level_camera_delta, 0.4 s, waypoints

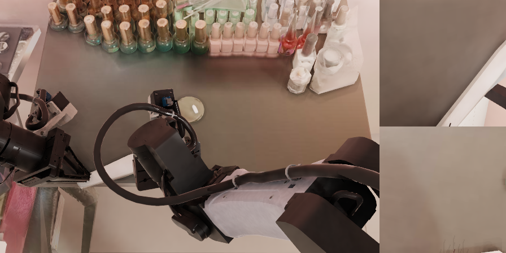R -46 679 326, -30 66 69, 95 16 26, 7. L -163 688 278, 67 74 -6, 74 -68 -2, 2. Camera 703, 2 88 47, 100 -2 0

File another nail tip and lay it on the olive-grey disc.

R524520496496504493493 L496509495497501503501
